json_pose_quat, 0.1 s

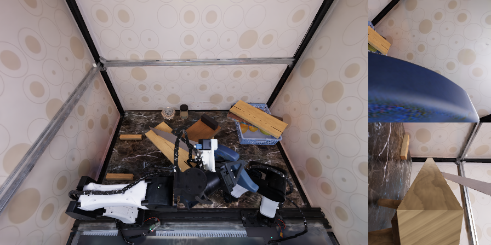R 236 49 139, 63 77 1, -1 0 100, 19. L 81 -85 459, 51 -86 -3, -51 -34 79, 28. Camera -121 74 891, 65 0 -76, -1 -100 -1
{"right": {"position": [0.236, 0.049, 0.139], "rotation": [0.242, 0.235, 0.664, 0.667], "gripper": 0.019}, "left": {"position": [0.081, -0.085, 0.459], "rotation": [0.574, 0.718, -0.042, 0.391], "gripper": 0.028}}

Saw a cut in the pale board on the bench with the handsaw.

{"right": {"position": [0.235, 0.048, 0.136], "rotation": [0.242, 0.234, 0.668, 0.664], "gripper": 0.000}, "left": {"position": [0.081, -0.085, 0.457], "rotation": [0.584, 0.719, -0.035, 0.375], "gripper": 0.000}}
